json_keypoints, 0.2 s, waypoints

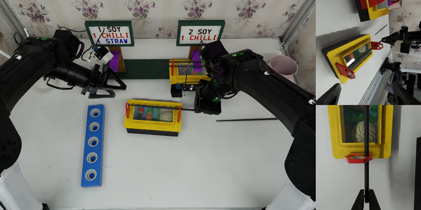R 342 -136 98, 4 26 -96, 100 -10 1, 6. L 370 118 166, -7 -83 -55, -22 -52 82, 80. Camera 8 -9 717, 49 0 -87, 0 -100 0
{"right": {"points": [337.2, -167.2, 213.8, 328.9, -134.6, 97.9, 354.6, -137.1, 98.2]}, "left": {"points": [377.9, 218.0, 231.9, 358.7, 91.9, 207.2, 380.3, 144.3, 124.9]}}

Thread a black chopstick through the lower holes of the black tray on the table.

{"right": {"points": [337.9, -164.6, 213.5, 330.0, -131.1, 98.1, 349.9, -132.9, 97.9]}, "left": {"points": [377.8, 218.0, 232.1, 358.6, 91.7, 207.6, 380.4, 144.4, 124.9]}}
